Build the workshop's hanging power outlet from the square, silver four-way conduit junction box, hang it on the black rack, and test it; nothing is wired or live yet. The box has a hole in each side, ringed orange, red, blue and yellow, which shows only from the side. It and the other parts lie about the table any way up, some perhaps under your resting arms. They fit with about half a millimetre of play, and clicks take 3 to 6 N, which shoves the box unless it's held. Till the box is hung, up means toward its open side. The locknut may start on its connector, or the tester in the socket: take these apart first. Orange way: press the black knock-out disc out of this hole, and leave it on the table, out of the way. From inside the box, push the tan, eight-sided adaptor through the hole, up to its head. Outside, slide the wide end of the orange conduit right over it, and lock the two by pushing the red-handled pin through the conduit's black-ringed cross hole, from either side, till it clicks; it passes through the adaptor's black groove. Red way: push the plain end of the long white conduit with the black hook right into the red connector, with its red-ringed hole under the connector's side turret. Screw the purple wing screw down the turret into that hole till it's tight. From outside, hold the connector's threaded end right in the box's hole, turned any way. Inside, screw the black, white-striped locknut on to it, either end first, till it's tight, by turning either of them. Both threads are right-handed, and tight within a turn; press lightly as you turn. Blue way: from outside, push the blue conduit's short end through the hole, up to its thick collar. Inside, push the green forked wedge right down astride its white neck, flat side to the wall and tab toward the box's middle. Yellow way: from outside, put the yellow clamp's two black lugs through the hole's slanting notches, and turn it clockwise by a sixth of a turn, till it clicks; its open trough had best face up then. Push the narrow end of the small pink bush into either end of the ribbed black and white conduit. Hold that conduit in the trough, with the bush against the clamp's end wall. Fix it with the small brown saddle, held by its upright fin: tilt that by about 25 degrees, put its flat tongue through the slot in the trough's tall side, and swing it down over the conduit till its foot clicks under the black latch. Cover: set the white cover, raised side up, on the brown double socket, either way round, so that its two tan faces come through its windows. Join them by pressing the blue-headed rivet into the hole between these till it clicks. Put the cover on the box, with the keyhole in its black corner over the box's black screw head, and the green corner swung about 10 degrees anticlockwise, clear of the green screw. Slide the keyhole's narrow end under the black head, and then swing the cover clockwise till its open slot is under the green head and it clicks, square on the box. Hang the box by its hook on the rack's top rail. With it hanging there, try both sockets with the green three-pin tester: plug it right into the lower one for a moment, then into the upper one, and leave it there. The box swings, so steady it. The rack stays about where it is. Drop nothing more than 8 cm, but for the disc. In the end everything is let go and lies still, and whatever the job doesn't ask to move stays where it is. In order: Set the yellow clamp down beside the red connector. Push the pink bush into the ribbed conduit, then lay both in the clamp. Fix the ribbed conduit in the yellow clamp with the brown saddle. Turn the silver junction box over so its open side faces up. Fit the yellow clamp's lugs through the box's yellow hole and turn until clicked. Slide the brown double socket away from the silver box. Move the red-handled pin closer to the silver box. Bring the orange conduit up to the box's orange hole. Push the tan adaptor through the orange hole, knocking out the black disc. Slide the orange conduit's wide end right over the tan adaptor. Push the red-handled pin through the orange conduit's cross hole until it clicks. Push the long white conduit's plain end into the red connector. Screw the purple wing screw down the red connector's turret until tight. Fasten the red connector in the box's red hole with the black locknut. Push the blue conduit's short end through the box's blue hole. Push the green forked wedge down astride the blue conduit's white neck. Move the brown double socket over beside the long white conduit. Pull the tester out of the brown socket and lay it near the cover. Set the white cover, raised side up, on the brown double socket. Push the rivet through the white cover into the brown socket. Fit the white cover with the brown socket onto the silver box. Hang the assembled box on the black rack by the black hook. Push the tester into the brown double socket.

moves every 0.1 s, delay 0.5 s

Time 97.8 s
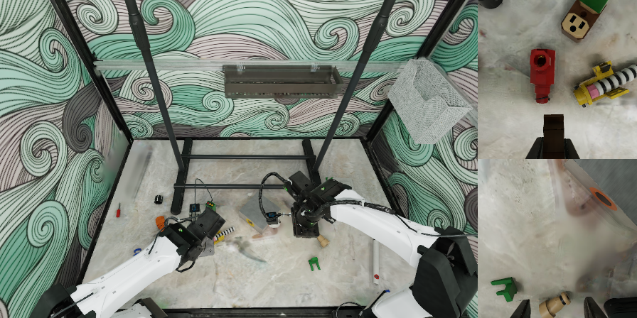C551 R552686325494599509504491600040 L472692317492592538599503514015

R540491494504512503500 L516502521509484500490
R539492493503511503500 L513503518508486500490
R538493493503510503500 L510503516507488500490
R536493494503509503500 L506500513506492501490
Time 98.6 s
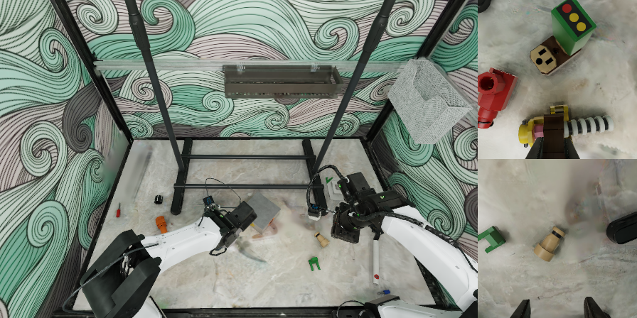C551 R579681323493598519535485592040 L485697329480588544590499543015

R511496497502501502500 L499495504502499502490
R509496498502501502500 L499496503
R508497498 L498498501
R507497498502501501500 L498500499
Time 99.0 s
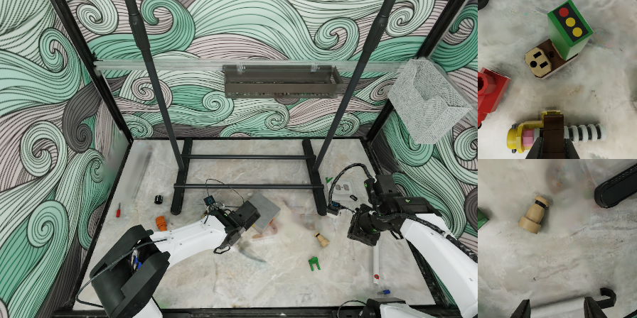C551 R592680322494598521549484586040 L486698331478587545587497549015

R507497498 L498500498
R507497499502501501500
R506497499
R503497499
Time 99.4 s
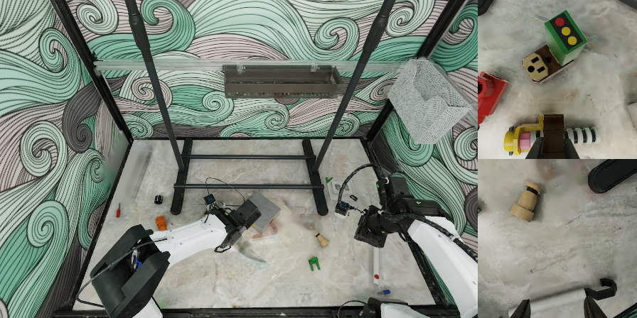C551 R597680321493597522552484584040 L487697332477585547587496550015

R500497500
R499497500
R499497500
R499497500
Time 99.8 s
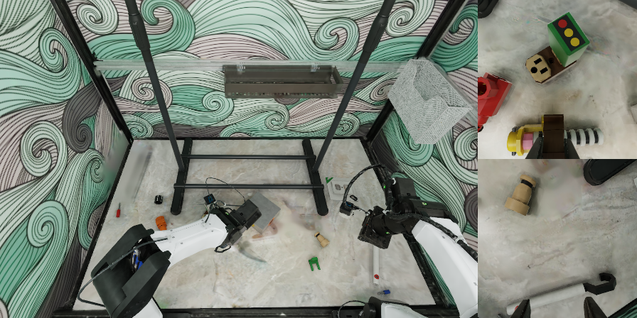C551 R600680320494597523554484582040 L486696332476585546587498550015

hold
hold
hold
hold
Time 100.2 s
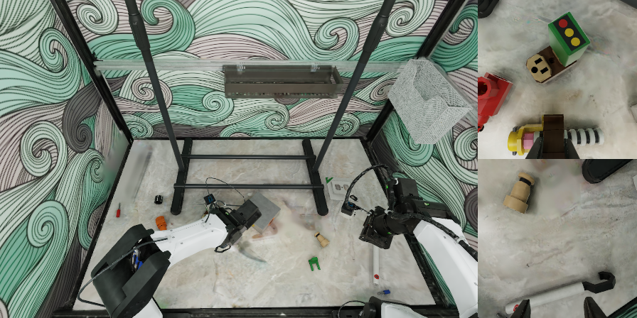C551 R600679320493597523554484583040 L486696332476585546587498550015

L499503499
L499506499499499500490
L498508498499498499490
L497511497498498499490
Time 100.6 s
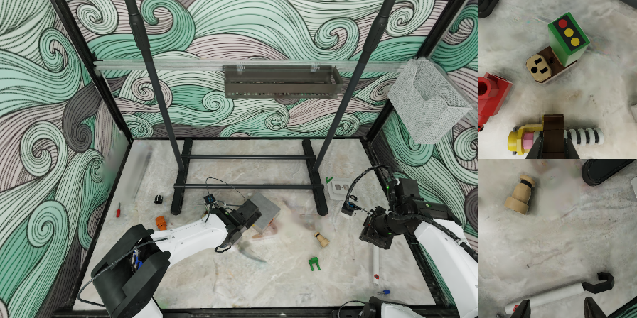C551 R600679320493597524554484583040 L486696332476585546587498550015

L497509497
L497508497
L497508497
L496508496
L496508496
L496508496
L497506497
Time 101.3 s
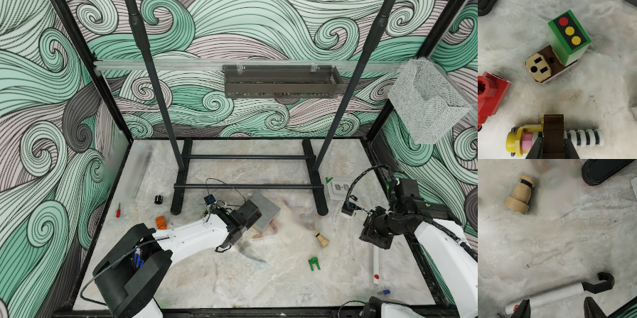C551 R600679320493597524554484583040 L486697332475585546586498550015

L499504498
hold
hold
hold
hold
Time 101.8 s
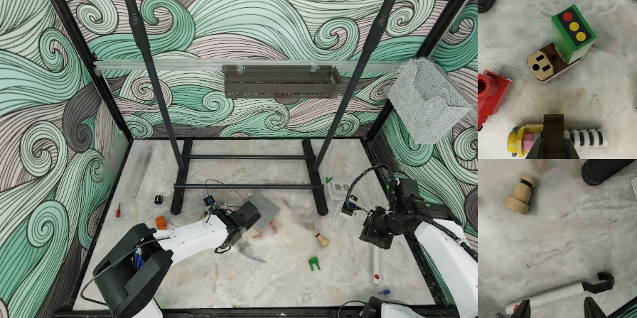C551 R600679320493597524554484583040 L486698331475586545586498551015

hold
L500500500
L501500499501500501490
L500501499502500502490
